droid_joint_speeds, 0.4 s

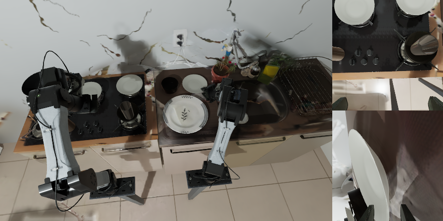R joints -22 130 75 6 -41 55, 516 -314 11, 70 43 -56, -50 -26 -83, 33. L joints 12 76 98 -84 6 11, 271 267 314, 48 -2 -88, -3 -100 1, 92. Camera -150 -34 902, 53 -3 -85, -10 -99 -3

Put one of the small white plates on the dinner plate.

[0.00, 0.00, 0.01, -0.01, 0.00, -0.01, 0.65, 0.00, 0.00, 0.00, 0.00, 0.00, 0.00, 0.00]
